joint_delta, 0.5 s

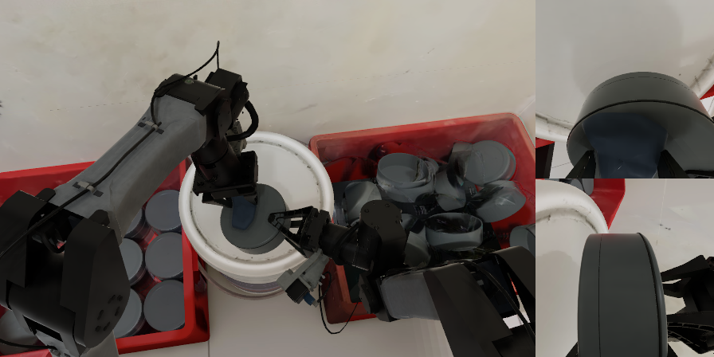R joints 14 98 17 61 -50 -111, 282 -24 86, 39 90 -22, 0 23 97, 43. L joints -23 115 96 -74 18 -22, 320 39 104, -17 -27 -95, 2 -96 27, 45. Camera 60 -4 718, 44 0 -90, -1 -100 0

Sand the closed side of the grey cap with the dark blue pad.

R496500499506534498457 L422285253669441394459
